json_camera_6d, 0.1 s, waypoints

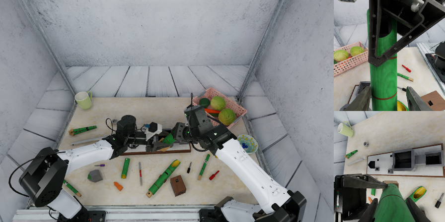R 43 92 735, -46 7 89, 86 28 43, 39. L 0 125 757, 98 8 18, 4 81 -59, 53. Camera 881, 0 -65 -76
{"right": {"position": [0.043, 0.092, 0.735], "rotation": [0.217, -0.958, 0.185, 0.862, 0.277, 0.425], "gripper": 0.039}, "left": {"position": [0.000, 0.125, 0.757], "rotation": [0.197, -0.586, -0.786, 0.041, 0.806, -0.590], "gripper": 0.053}}

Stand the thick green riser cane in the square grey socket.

{"right": {"position": [0.074, 0.063, 0.766], "rotation": [0.164, -0.978, 0.131, 0.950, 0.193, 0.245], "gripper": 0.000}, "left": {"position": [-0.009, 0.149, 0.767], "rotation": [0.265, -0.544, -0.796, 0.019, 0.828, -0.560], "gripper": 0.052}}
